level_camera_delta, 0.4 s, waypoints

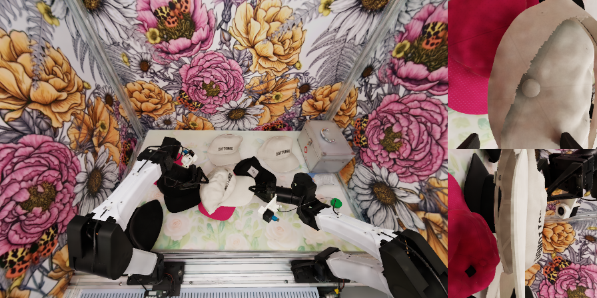R 112 615 312, -94 18 28, -12 -97 21, 3. L -91 613 339, 63 77 9, 78 -63 -6, 62. Camera 795, 0 76 64, 100 0 0

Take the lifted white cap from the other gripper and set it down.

R498487500506498502497 L504510496499500500499
